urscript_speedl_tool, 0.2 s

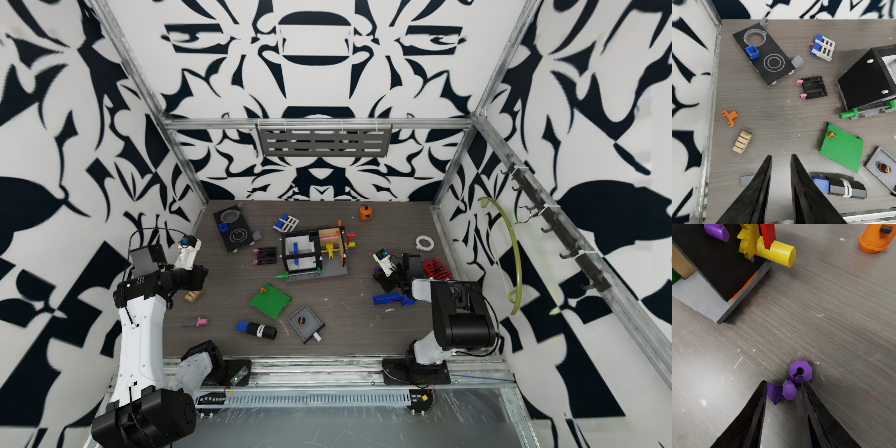R 178 858 456, -46 70 55, 78 1 63, 35. L -402 683 365, 6 78 62, 100 0 -10, 23. Camera 891, 1 77 63, 100 -1 0

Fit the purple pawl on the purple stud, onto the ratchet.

speedl(in_tool([-0.002, -0.001, 0.001, 0.00, 0.00, 0.00]), a=5) # right
rq_move(158) # right
speedl(in_tool([0.000, 0.000, 0.000, 0.00, 0.00, 0.00]), a=5) # left
rq_move(190) # left
